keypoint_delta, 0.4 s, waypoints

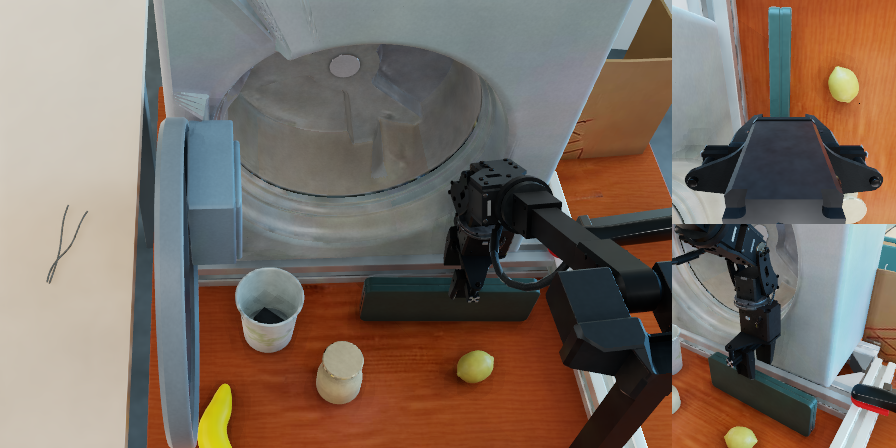R 195 748 483, 1 100 1, 5 1 -100, 36. Camera 842, 7 81 58, 100 -9 0

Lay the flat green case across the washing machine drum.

R501534506498500492496499501
